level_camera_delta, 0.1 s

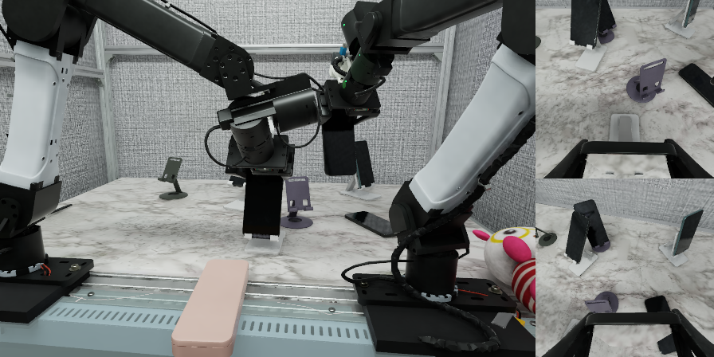R 150 32 722, -15 61 78, 98 1 19, 73. L -5 130 623, 14 62 77, 98 0 -18, 73. Camera 276, 0 22 98, 100 0 0

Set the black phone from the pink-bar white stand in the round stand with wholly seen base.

R500500500500500500490 L498501494499500500489
